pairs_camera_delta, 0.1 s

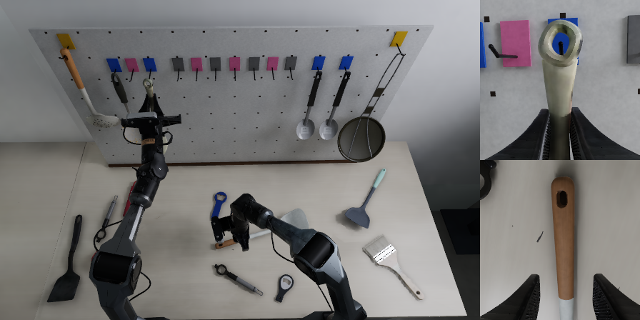R -10 258 1155, -9 56 82, -26 -81 52, 40. L -254 -176 956, -10 -94 33, 99 -8 8, 15. Camera 1181, 1 -54 -84

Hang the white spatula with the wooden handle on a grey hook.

R: position x=+0 y=+3 z=+5 grip=+1 | L: position x=+0 y=+0 z=+0 rotation rx=-0.1 ry=+0.3 rz=+0.0 grip=-15
